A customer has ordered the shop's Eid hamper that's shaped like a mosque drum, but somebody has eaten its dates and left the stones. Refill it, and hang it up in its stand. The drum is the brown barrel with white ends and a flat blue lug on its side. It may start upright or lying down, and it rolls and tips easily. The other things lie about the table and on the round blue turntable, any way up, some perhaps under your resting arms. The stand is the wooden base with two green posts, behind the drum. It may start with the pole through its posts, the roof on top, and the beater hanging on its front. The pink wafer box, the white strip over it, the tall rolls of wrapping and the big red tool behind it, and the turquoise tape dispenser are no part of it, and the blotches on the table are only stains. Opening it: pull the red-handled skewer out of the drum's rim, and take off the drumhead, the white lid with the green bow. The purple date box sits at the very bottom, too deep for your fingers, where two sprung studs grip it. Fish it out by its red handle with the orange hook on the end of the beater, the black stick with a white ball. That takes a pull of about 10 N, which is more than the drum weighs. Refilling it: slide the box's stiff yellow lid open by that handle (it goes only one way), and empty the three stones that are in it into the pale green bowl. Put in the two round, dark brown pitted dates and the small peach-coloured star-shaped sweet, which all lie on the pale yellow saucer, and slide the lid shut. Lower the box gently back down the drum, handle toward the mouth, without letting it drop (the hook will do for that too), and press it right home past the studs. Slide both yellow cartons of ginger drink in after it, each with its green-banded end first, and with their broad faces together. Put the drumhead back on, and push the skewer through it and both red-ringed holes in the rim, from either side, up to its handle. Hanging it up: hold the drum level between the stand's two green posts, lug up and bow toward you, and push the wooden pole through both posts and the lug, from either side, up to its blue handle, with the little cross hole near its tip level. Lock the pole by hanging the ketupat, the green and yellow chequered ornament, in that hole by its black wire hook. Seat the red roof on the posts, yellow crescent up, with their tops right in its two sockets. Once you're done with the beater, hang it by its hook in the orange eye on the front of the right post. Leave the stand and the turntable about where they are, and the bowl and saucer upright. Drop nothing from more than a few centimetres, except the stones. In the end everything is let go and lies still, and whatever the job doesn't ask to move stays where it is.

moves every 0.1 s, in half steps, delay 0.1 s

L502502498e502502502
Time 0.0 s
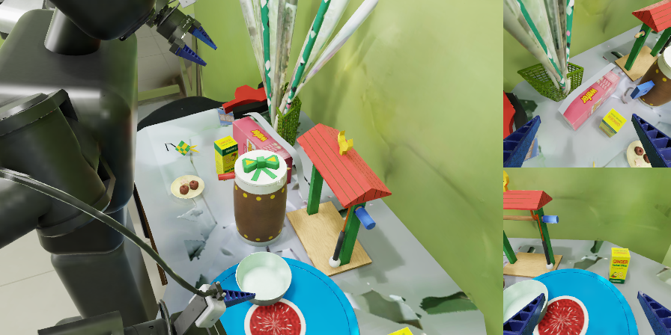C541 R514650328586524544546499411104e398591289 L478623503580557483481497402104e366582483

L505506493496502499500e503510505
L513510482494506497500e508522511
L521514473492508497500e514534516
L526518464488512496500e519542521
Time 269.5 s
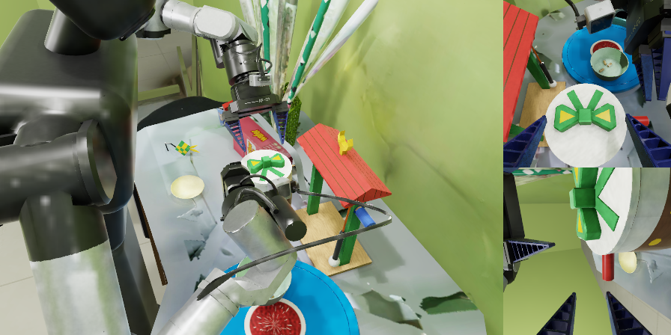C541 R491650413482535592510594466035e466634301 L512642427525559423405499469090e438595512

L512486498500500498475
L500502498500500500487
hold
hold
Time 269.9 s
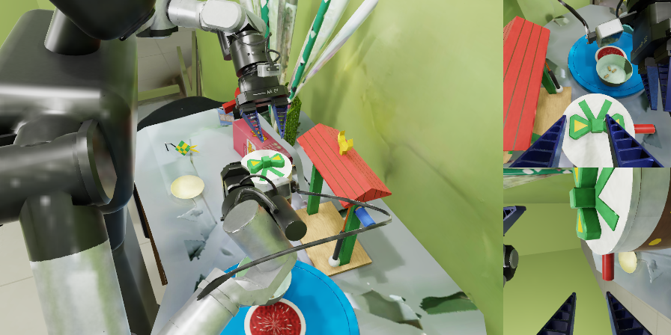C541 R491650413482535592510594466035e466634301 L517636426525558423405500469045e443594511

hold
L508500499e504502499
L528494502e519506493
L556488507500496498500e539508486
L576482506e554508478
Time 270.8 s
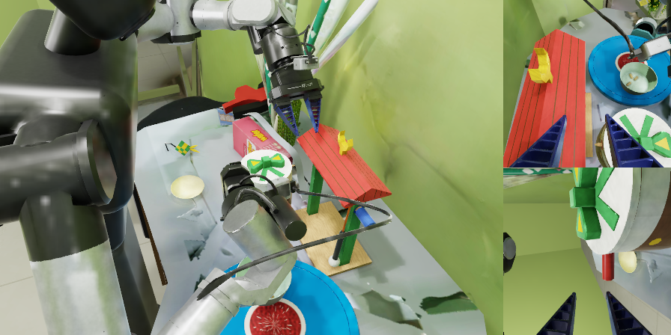C541 R491650413482535592510594466035e466634301 L538631426527559424406500466045e460595503

L572470479508500503500e573474449
L558472481508500501500e560472453
L541478484506500501500e542476462
L524486490e526484476
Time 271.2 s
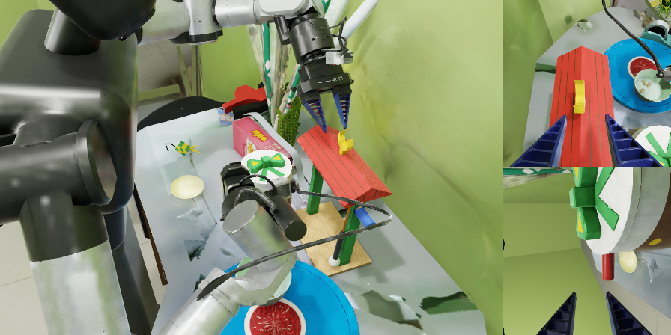C541 R491650413482535592510594466035e466634301 L551626422526563427406500467045e473591494

L511494496e512492490
hold
hold
hold
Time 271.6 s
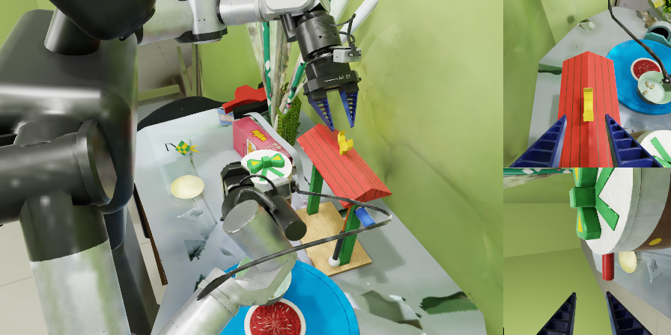C541 R491650413482535592510594466035e466634301 L554624421526564428406500466045e476589492

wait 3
L498510498
L499518496502502500500
L499518496
L501516496
L501516496
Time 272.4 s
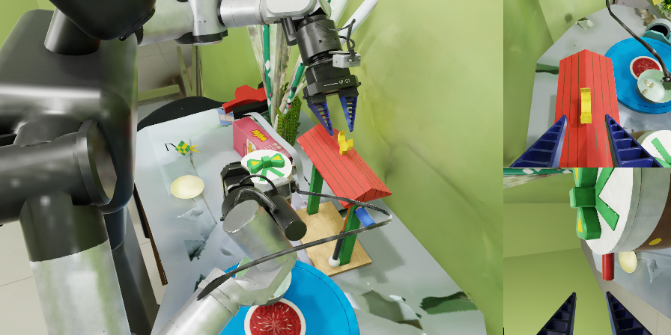C541 R491650413482535592510594466035e466634301 L553627420525564428405500467045e476590491

L501518496
L501516496
L501514494
L501514494
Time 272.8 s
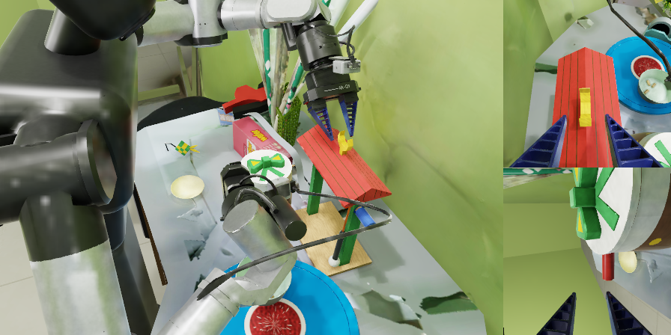C541 R491650413482535592510594466035e466634301 L554629419525564428405500467045e476591491

L501512494
L501510496
L503508496
L503508496
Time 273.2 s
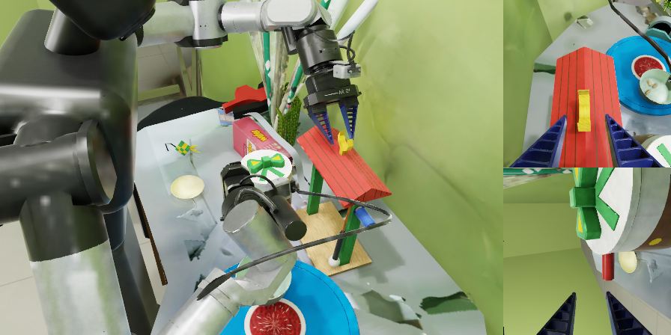C541 R491650413482535592510594466035e466634301 L554631418525564428405500468045e477592490

L503508496
L503508496
L502508498
L502506500
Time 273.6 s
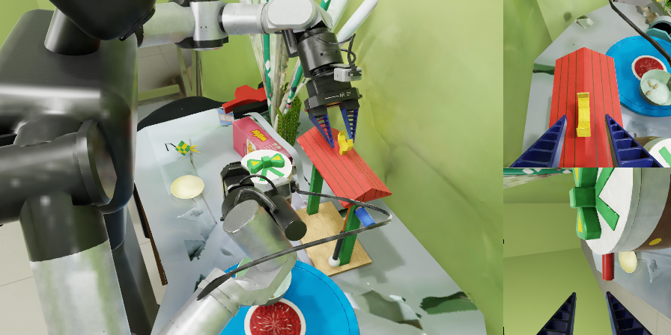C541 R491650413482535592510594466035e466634301 L554632416525564428405500468045e477593489

L502506500
L502506498
L503508496
L503508496
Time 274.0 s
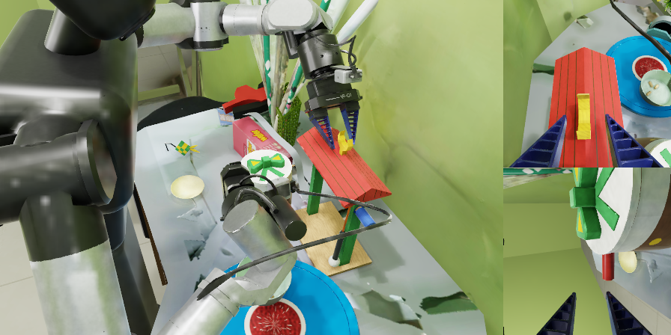C541 R491650413482535592510594466035e466634301 L554633416525564428405500468045e477593489

L503506496
L502506498
L502506498
L502504498500500502460
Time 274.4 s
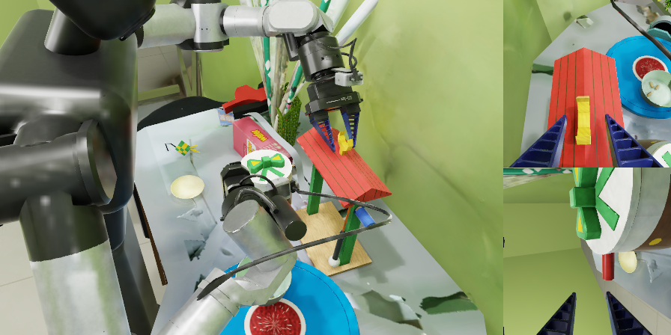C541 R491650413482535592510594466035e466634301 L555634415525564428405500468045e478593488

L502504500500500502460
L502500500500500500471
L500500500500500500490
L500500500500500500489
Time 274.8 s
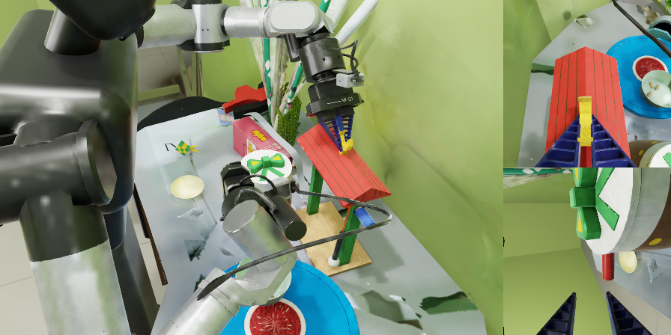C541 R491650413482535592510594466035e465635300 L555634415524565428405499468012e478593488

L500500500500500500489
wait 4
R521498493506506501500e490502498
R575498475516526503500e465506490
R642508438524556504500e436508484
R683526383524576504500e414504478
R685546333516582501500e410500480
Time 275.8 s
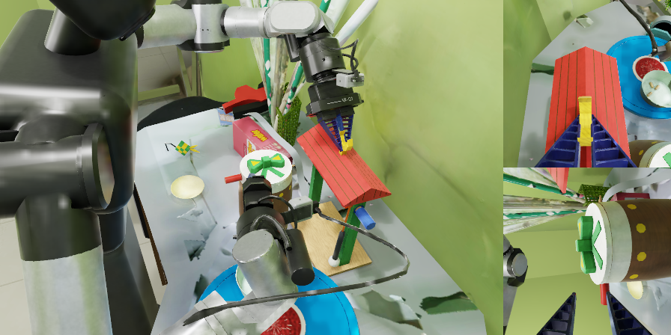C541 R506649408499524597505597476035e459635299 L555634415524565428405499468012e478593488

R650556319506576499500e421496485
R588546364500552502500e447494492
R534522439500522502500e478498497
R508504485
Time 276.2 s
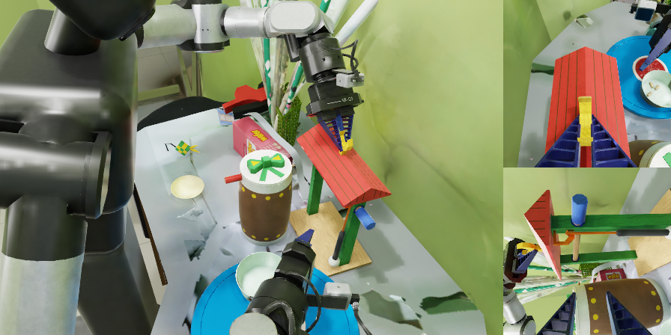C541 R536657377546517587495599484035e444635296 L555634415524565428405499468012e478593488

hold
hold
hold
R533498507507512497500e507514517
R601492526520534489500e522542562
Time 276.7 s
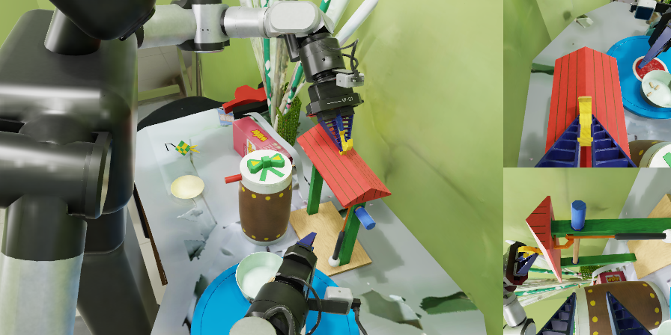C541 R538658375550515585495599485035e444636298 L555634415524565428405499468012e478593488

R638496546527548486500e537558601
R606504545521538493500e531542588
R541506525508516499500e514516539
R507502505
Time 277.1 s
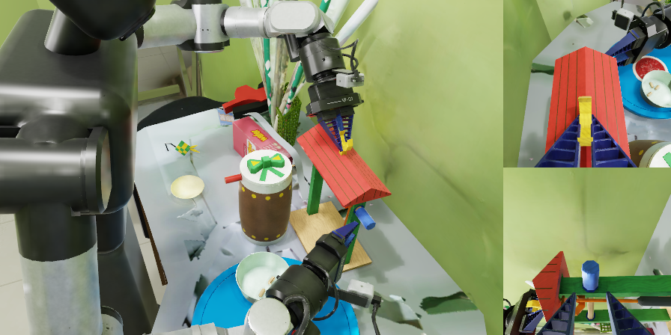C541 R560657382571500570500600500035e449644312 L555634415524565428405499468012e478593488

hold
hold
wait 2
R505502507
R510500512500498502500
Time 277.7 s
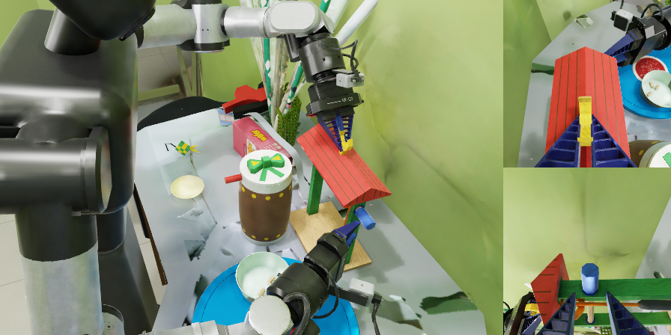C541 R560657382572500570500600500035e449644312 L555634415524565428405499468012e478593488

R512500514
R510500512
R510500512
R510498512
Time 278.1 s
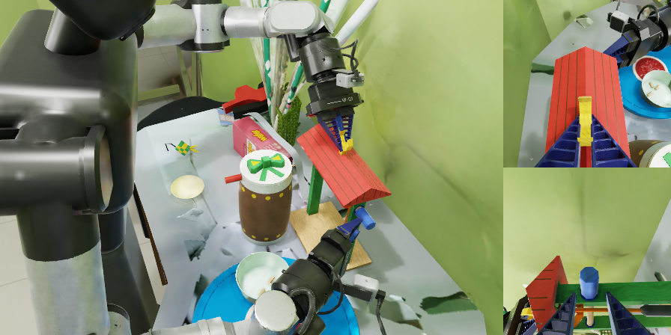C541 R562657385571501570500600499035e452644313 L555634415524565428405499468012e478593488

R508500511
R505500507
R505500505
R507500507
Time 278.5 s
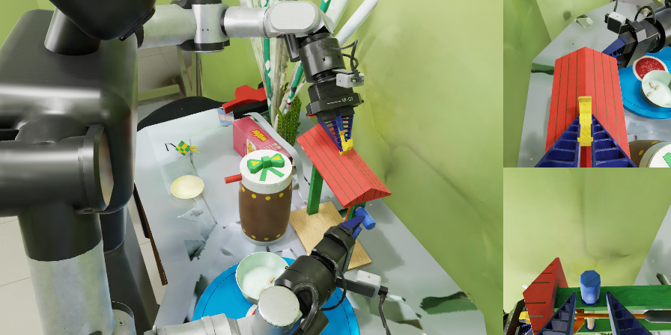C541 R564657386571501570500600499035e454644314 L555634415524565428405499468012e478593488

R507500509
R507500509
R507500507
R507500507
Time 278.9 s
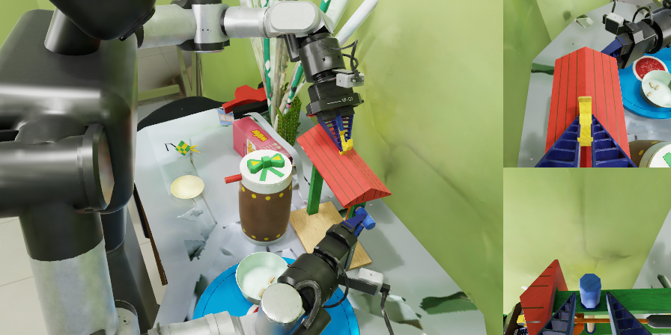C541 R565657388571501570500600499035e455644314 L555634415524565428405499468012e478593488

R507500507
R507500507
R509500509
R507500509
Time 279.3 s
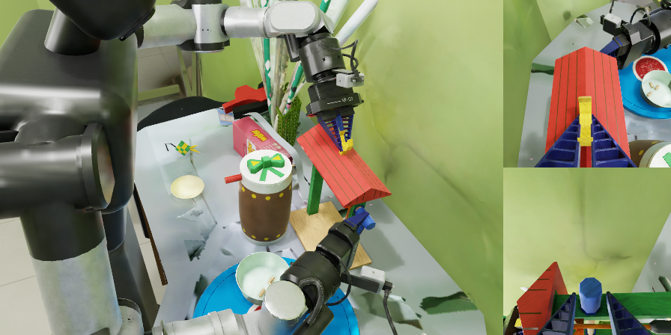C541 R566657389571501570500600499035e456644315 L555634415524565428405499468012e478593488

R503500505502500500465
R502500502502500500465
R502500500500500500479e505496493
R502502500500500500479e506496491
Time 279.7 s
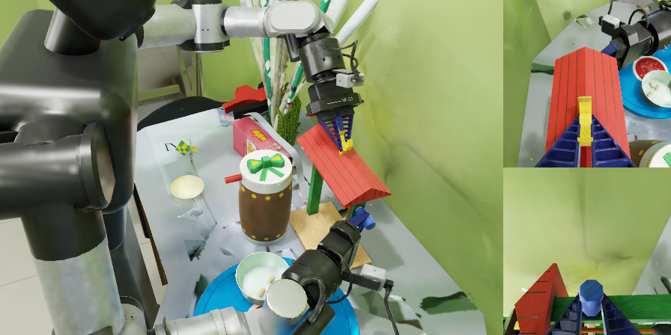C541 R567657390571500570500600500022e457644316 L555634415524565428405499468012e478593488

R502502500500500500479
hold
hold
hold
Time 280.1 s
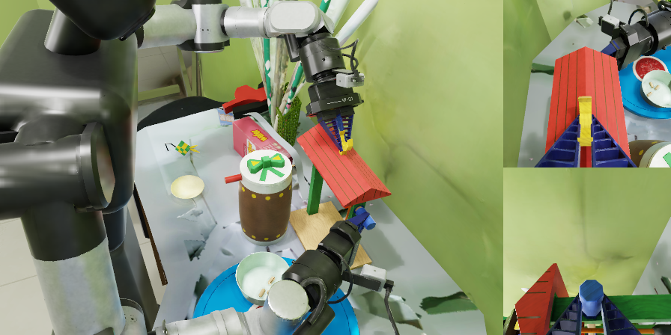C541 R567657390571500570500600500021e458644315 L555634415524565428405499468012e478593488

hold
R501500492
R503500484
R506500475
R511500471
R510500477
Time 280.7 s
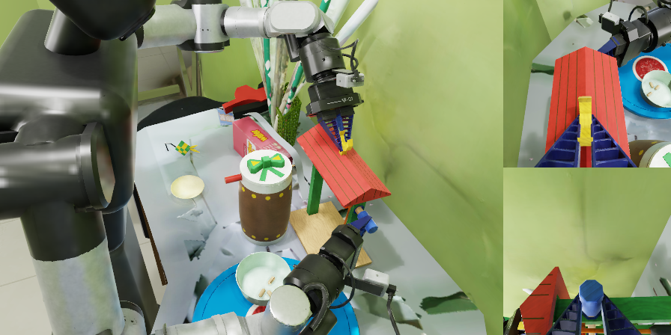C541 R567657386571500570499600500022e458643314 L555634415524565428405499468012e478593488

R510500477
R510500473
R510500475
R510500477
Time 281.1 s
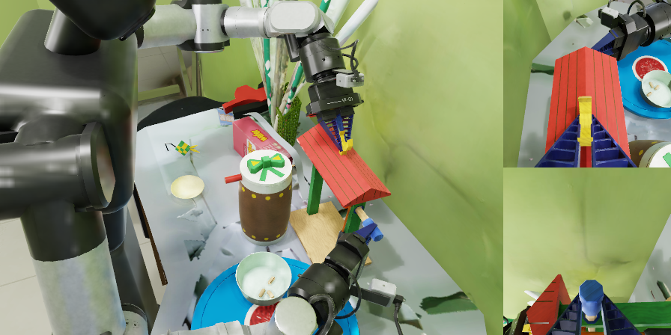C541 R569657382571500570499600500022e459643312 L555634415524565428405499468012e478593488

R510500473
R510500475
R510500477
R510500475
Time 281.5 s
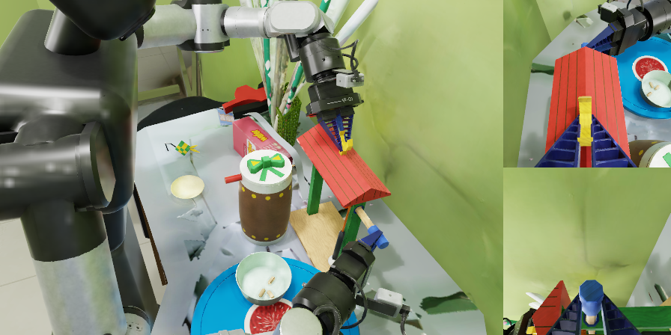C541 R571657377571500570499600500022e460642311 L555634415524565428405499468012e478593488

R510500475
R510498475
R510498473
R510498477
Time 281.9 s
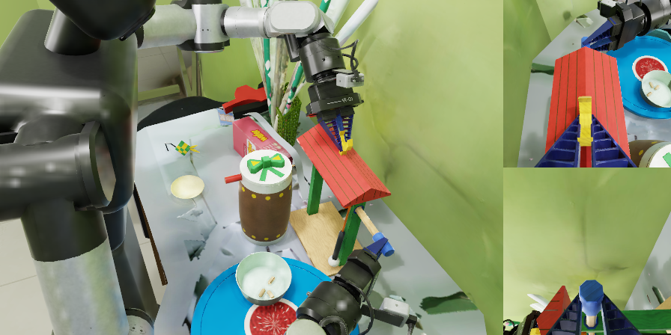C541 R572657372571500570499600500021e461641310 L555634415524565428405499468012e478593488

R510500477
R510498475
R510498477
R510498477
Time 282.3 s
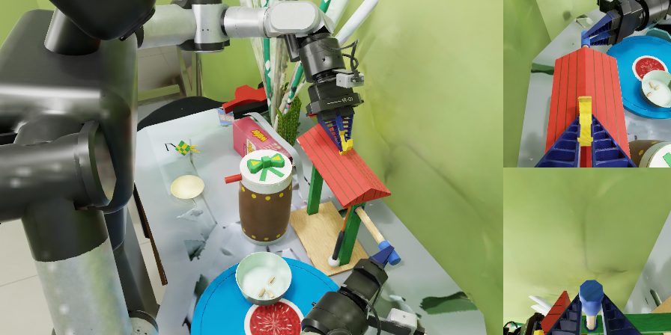C541 R574657368571500570499600500021e463640308 L555634415524565428405499468012e478593488

R512498474
R510498475
R510498477
R510498475
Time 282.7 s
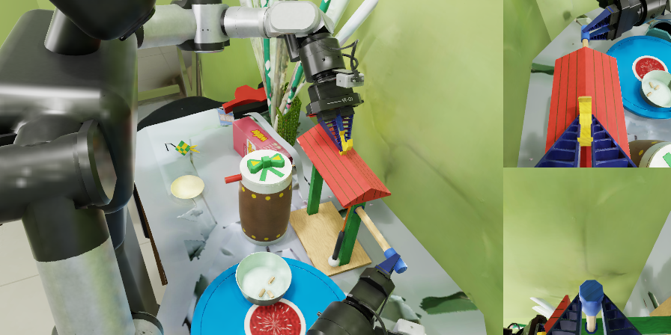C541 R576657363571500570499600500021e465639307 L555634415524565428405499468012e478593488

R510498477
R510498477
R510498475
R510498477
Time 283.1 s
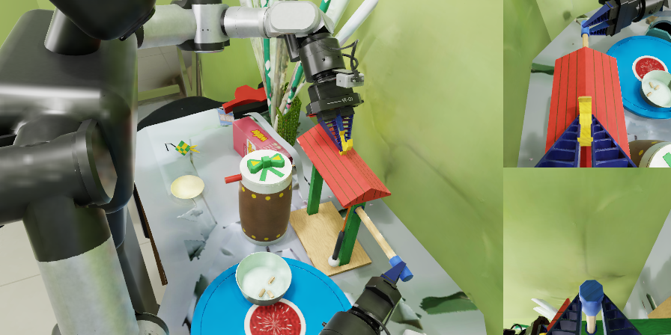C541 R577657359571500570499600500021e466638306 L555634415524565428405499468012e478593488

R509498479
R509498479
R509498481
R506498485
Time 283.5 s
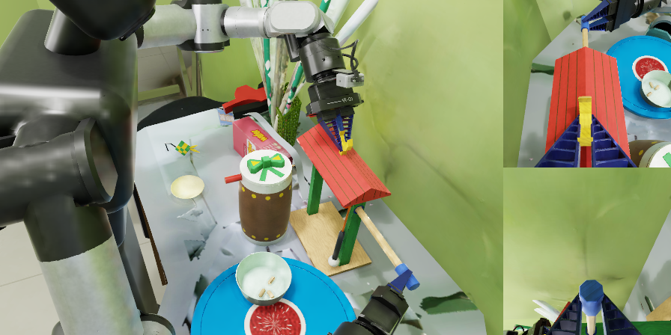C541 R579657354571500570499600500021e469636305 L555634415524565428405499468012e478593488

R506498485
R506498485
R506498487
R506498487
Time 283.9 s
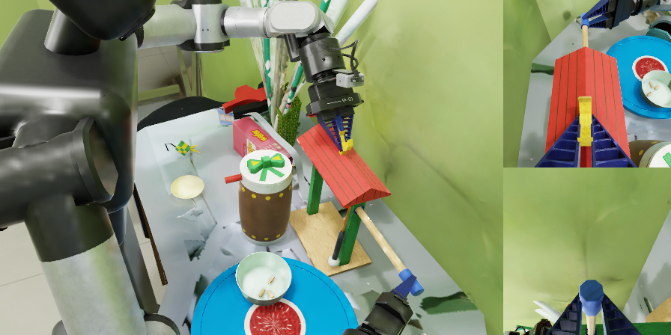C541 R580658352571500570499600500021e470636305 L555634415524565428405499468012e478593488

R506498489
R506498489
R503498492
R504498490
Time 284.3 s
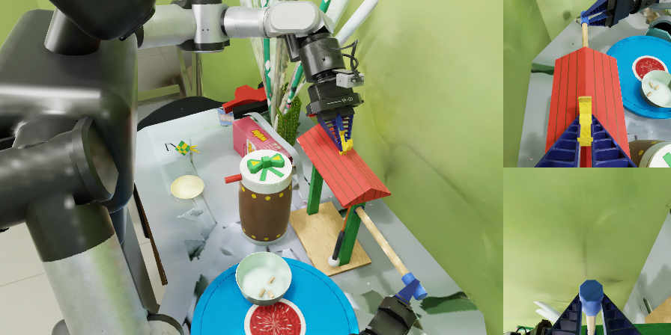C541 R581658350571500570499600500021e472635305 L555634415524565428405499468012e478593488

R504498490
R506496489
R506496491
R506498489
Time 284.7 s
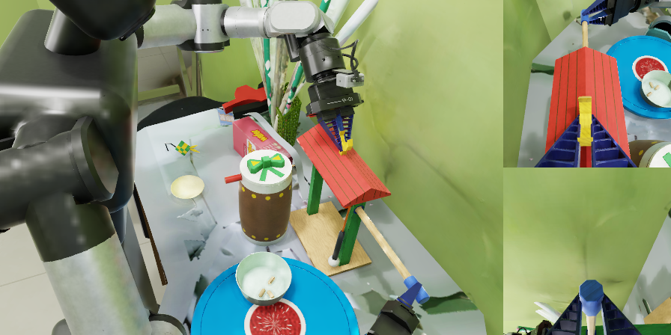C541 R581658348571501570499600500021e473634304 L555634415524565428405499468012e478593488

R504498490
R504498488
R504498490
R503496494
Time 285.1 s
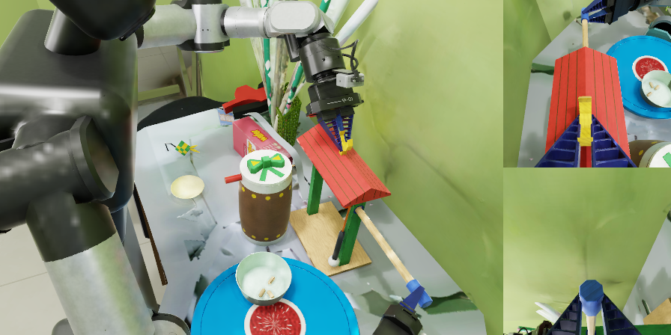C541 R582658346571500570499600500021e474633304 L555634415524565428405499468012e478593488

hold
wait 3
L500484500
L500470500
L500458500
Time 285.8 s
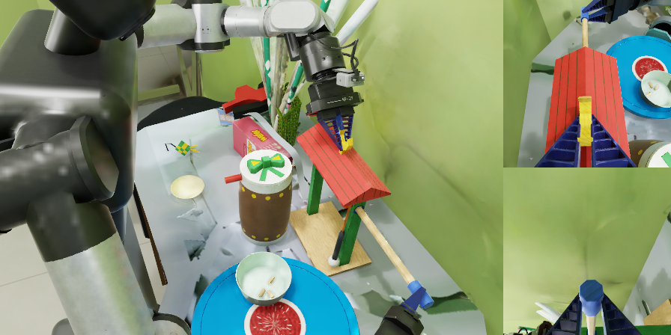C541 R582657346571500570499600500021e474633304 L555633415524565428405499467012e478593488

L500458500
L500474500
L500488500
L500496500
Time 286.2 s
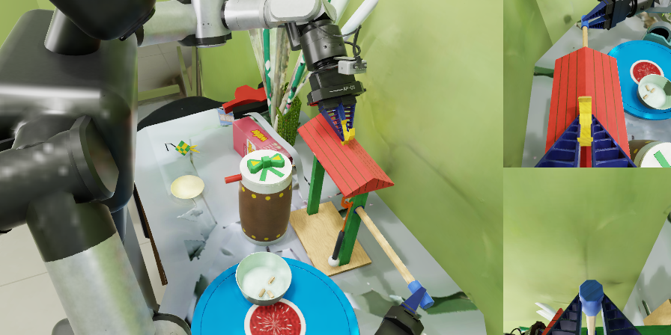C541 R582657346571500570499600500021e474633304 L555627415524565428405499468012e479590488

L500496500
L500496500
L500496500
L500496500
L500496500
L500496500
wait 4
L465476503494498499490
L432454505488498498490
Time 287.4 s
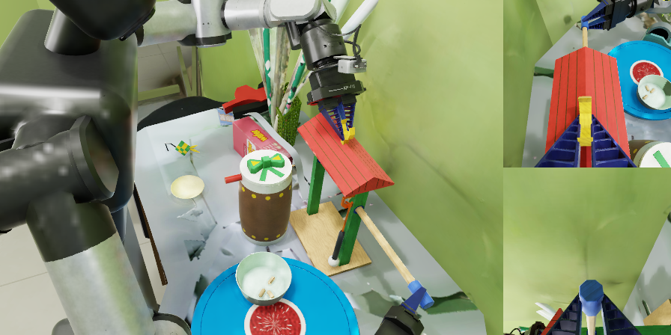C541 R582657346571500570499600500021e474633304 L554626415525564427406499467012e477590490

L416450507486500498490
L414452505486500500490
L414452505486500498490
L414452507486500498490
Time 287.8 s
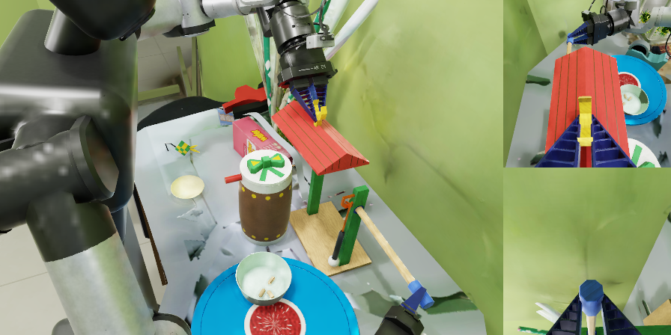C541 R582657346571500570499600500021e474633304 L537614416526556421406496466012e464588502

L416452507486498500490
L418452507486498500490
L416452507486498498490
L416452507486498498490
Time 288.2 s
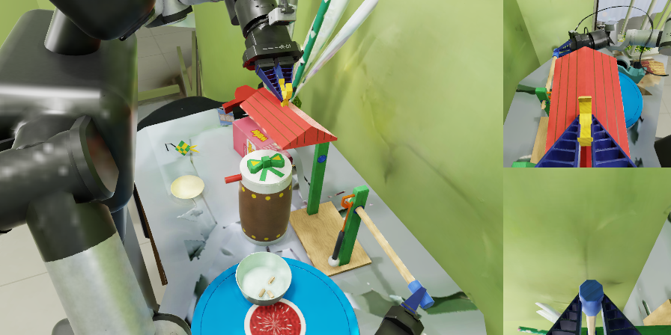C541 R582657346571500570499600500021e474633304 L520603418528547416406493465012e448583510

L416454507486498500490
L418454507488498500490
L420454509488498500490
L420454509486498500490
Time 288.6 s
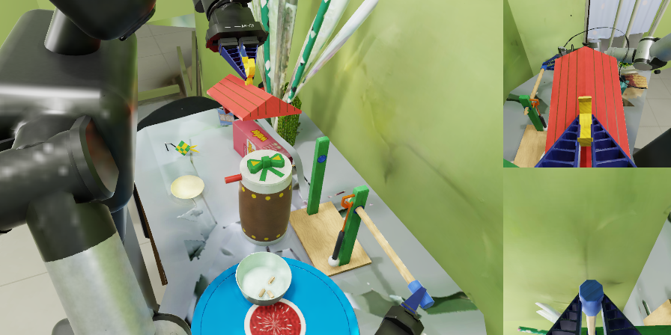C541 R582657346571500570499600500021e474633304 L502592419529537412407490465012e429577515

L452474507492498501490
L489492504
hold
hold
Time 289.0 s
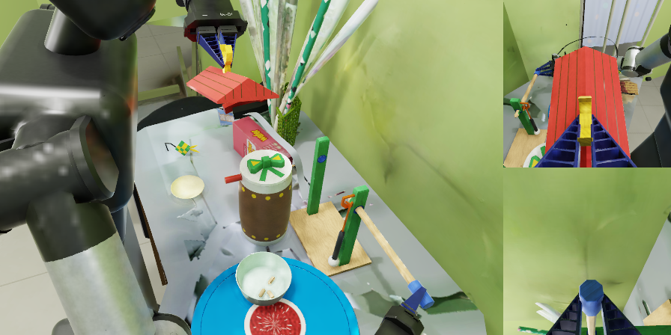C541 R582657346571500570499600500021e474633304 L494587420529533410407489465012e421581515

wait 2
L501520506e496514499
L494568515506504503490e492540499
L477626519509512507490e487568494
L455668513511518510490e478590486
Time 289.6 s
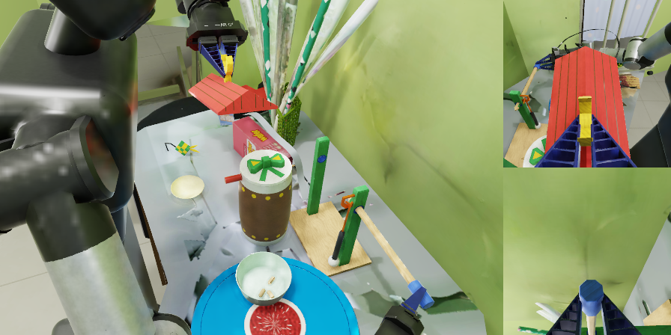C541 R582657346571500570499600500021e474633304 L494593422529535411407489466012e420584515

L427686499510526512490e472602475
L403676476506532511490e467600466
L395648463500532510490e466590462
L403606458499528508490e469570463
